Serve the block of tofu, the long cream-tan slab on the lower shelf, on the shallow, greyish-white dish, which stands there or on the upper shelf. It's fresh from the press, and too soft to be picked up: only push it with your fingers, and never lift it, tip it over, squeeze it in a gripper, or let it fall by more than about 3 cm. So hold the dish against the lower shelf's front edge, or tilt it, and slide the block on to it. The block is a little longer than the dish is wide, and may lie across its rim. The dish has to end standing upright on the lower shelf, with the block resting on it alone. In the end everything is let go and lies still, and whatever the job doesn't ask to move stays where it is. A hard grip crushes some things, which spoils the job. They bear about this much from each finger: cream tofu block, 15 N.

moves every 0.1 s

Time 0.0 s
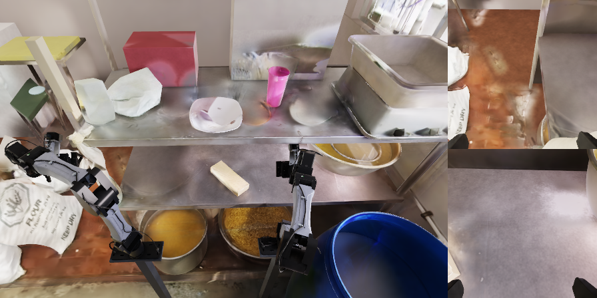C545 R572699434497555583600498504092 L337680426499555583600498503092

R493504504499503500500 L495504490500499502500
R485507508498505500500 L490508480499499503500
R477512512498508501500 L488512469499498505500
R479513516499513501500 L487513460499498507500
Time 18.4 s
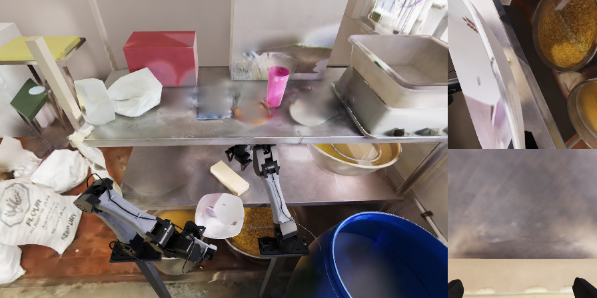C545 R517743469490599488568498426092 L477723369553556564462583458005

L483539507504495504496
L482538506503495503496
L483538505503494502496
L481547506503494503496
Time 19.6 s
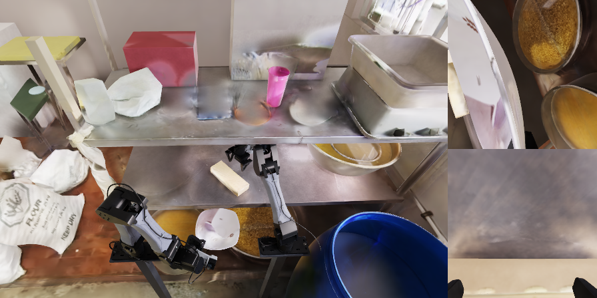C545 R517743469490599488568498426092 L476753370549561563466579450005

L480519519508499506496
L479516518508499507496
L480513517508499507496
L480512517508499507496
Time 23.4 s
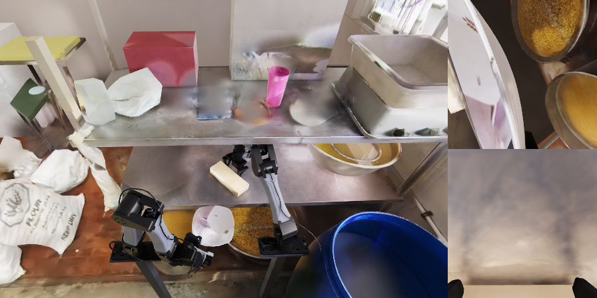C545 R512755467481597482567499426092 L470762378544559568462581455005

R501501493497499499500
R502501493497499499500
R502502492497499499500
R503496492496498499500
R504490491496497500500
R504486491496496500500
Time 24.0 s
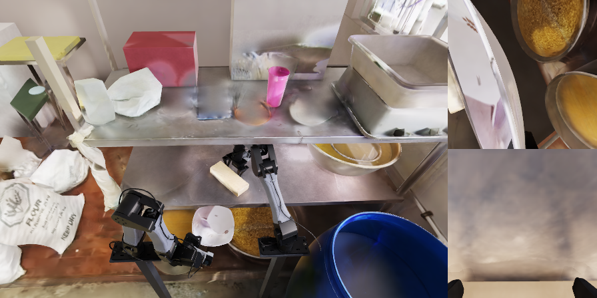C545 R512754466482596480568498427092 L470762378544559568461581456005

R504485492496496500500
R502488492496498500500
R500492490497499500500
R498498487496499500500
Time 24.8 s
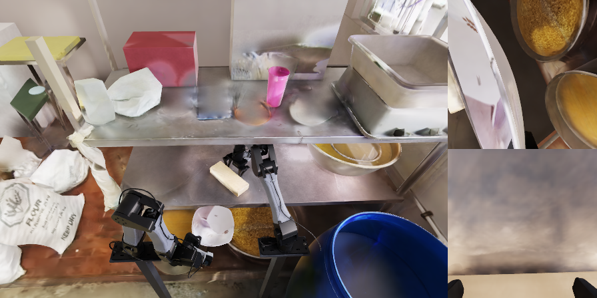C545 R513752464483596477569495428092 L470762378544559568461581456005

R484490483
R480488480
R477487478
R474486475500497502500
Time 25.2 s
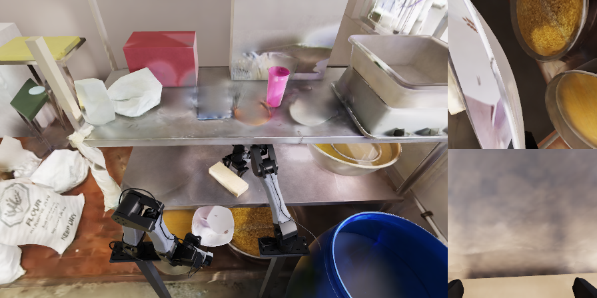C545 R512753463484596478569495427092 L470762378544559568461581456005

R472486473499498502500
R469487472498496503500
R467489473498494503500
R465490473498489504500
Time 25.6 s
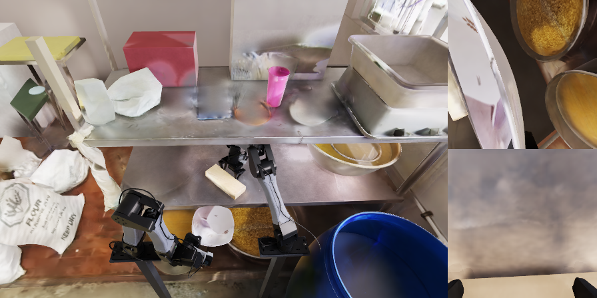C545 R507753459486597478571494430092 L470762378544559568461581456005

R464492472498484504500
R464494470498480504500
R464495469497477504500
R466495468496476504500
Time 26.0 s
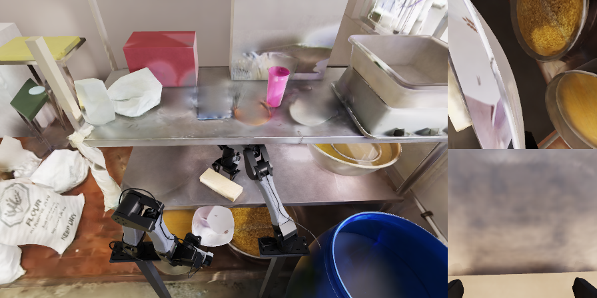C545 R499752455488597478582497443092 L470762378544559568461581456005

R469496467495476503500
R473498464494476502500
R476499462493476501500
R479500460493476500500
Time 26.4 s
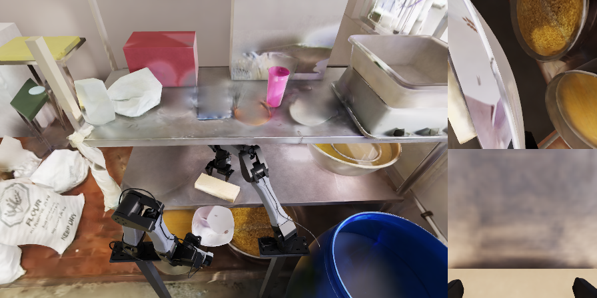C545 R492751451491597478592500461092 L470762378544559568461581456005

R481501458493476499500
R483501457492475499500
R486501457492476498500
R491501462492481498500
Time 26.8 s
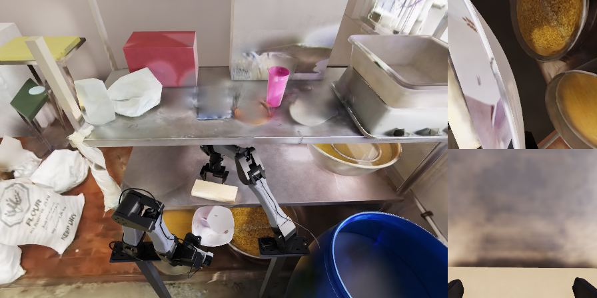C545 R487751446495597477598501480092 L470762378544559568461581456005

R494500464492483497500
R497500466492485497500
R498500466492486497500
R498500466492487497500
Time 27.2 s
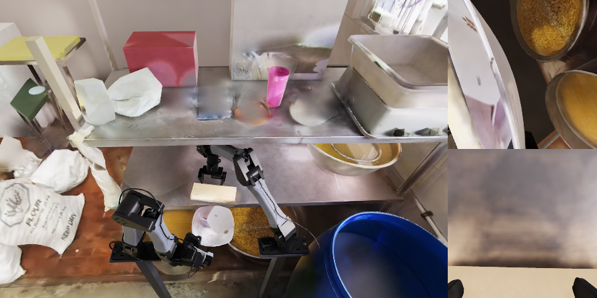C545 R485751443496597476599501490092 L470762378544559568461581456005

R499499466492487496500
R500499466492487496500
R501499465492487496500
R502498466493488496500
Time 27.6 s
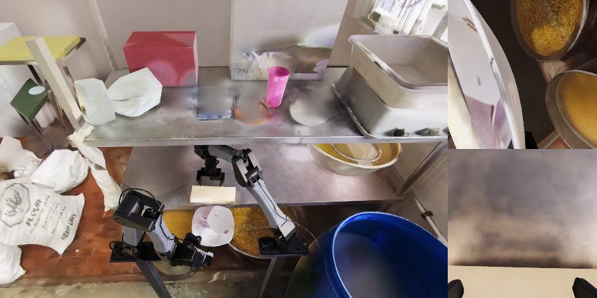C545 R484751441498597476600501498092 L470762378544559568461581456005

R503498469493490496500
R504498472493492496500
R504496475493494496500
R505496475494495496500
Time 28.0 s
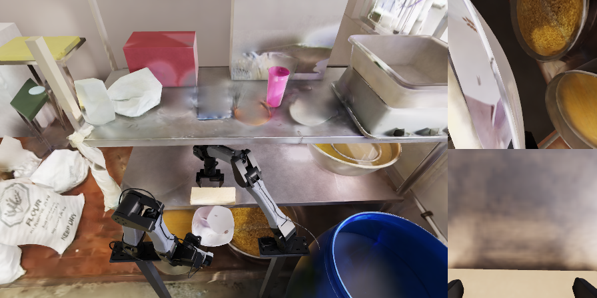C545 R483752439499597475600501501092 L470762378544559568461581456005

R505496476494495496500
R505496477494496496500
R504494482495498497500
R504492488496500498500
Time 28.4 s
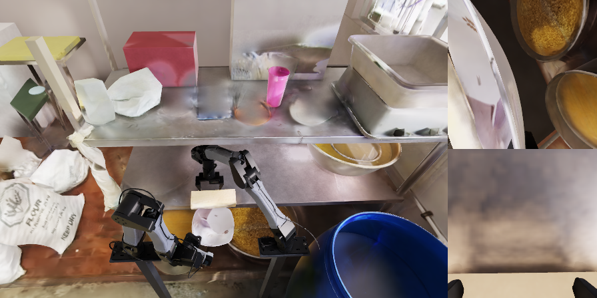C545 R483752435504596472600498507092 L470762378544559568461581456005

R504492494497502499500
R503493499
R502494501
R501495503
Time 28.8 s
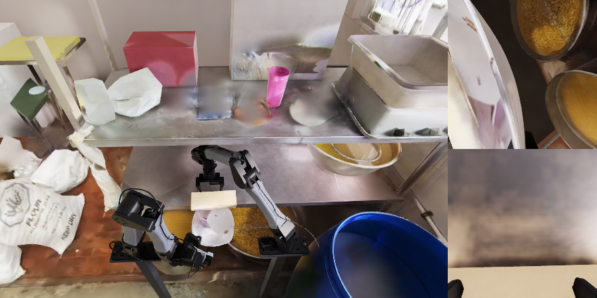C545 R484751432505595468600497507092 L470762378544559568461581456005

R500496504
R500498505
R500498505
R500498505
R500499505
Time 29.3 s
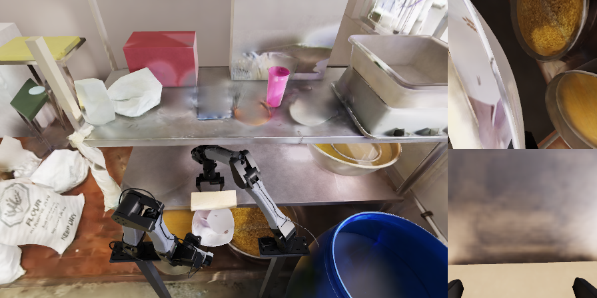C545 R484751432505595468600497507092 L470762378544559568461581456005

R499500505
R499501505
R498501504
R498501504
R498501504
R498501504
R498501503
R498501503
R498501503
R498501503
R498501503
R498501503
R498501503 L504497498498500498496
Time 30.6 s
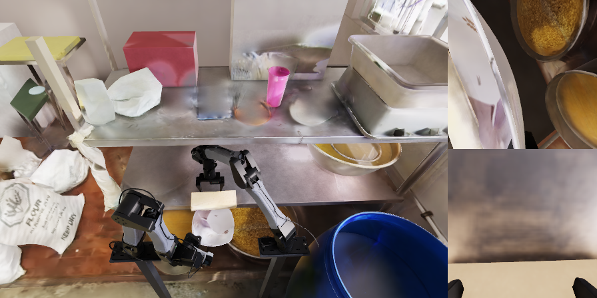C545 R484750432505595468600497506092 L470762378544559568461581456005

R498501503 L507495497497500498496
R498501503 L507495497497501498496
R498501501 L506494498498501498496
R499500499499500501500 L502493500499500498496
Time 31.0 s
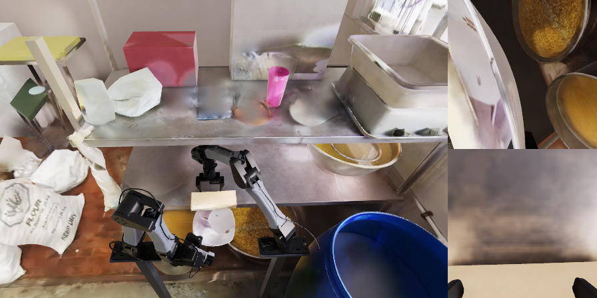C545 R484751433505595469600497506092 L471761378544558568462581455005

R499500497 L502491502501500498496
R499500495 L502489503502500497496
R499500494497500501500 L502488504503500497496
R500501493497500501500 L502486505505499496496
R500500493497501501500 L502486505505499496496
R500500493497500501500 L501486505504499496496
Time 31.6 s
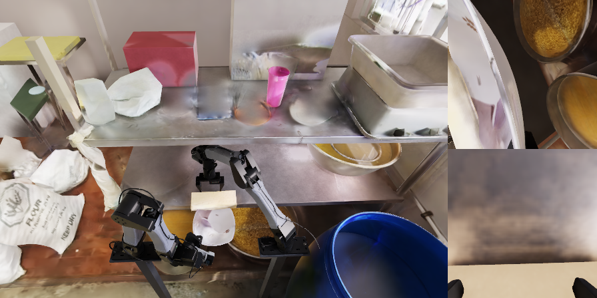C545 R484751433505595469600497506092 L472761378544557569463582456005

R500501493497501501500 L501486505504499496496
R500500493497501501500 L501486505504499496496
R500501493497501501500 L501486505505499496496
R500501494497501501500 L501487505505500497496
